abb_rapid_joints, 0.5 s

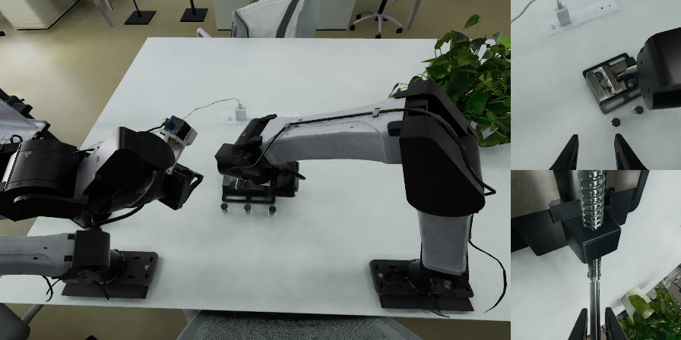R joints 66 122 91 -76 34 -10, 224 -77 74, 41 -45 -79, 88 -3 48, 18. L joints -69 51 42 -45 -27 -32, 159 154 176, 62 -33 -72, -47 -88 0, 36. Camera -83 5 563, 56 3 -83, 3 -100 -1
T_ROB_R: MoveAbsJ [66.1,122.0,91.3,-76.2,34.3,-10.4], vmax, fine, tool0;
T_ROB_R: g_MoveTo 18.0;
T_ROB_L: MoveAbsJ [-69.1,51.0,42.3,-44.8,-27.2,-31.8], vmax, fine, tool0;
T_ROB_L: g_MoveTo 36.1;

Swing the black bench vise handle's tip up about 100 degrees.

T_ROB_R: MoveAbsJ [66.0,122.5,91.6,-77.8,34.4,-9.8], vmax, fine, tool0;
T_ROB_R: g_MoveTo 29.9;
T_ROB_L: g_MoveTo 36.8;
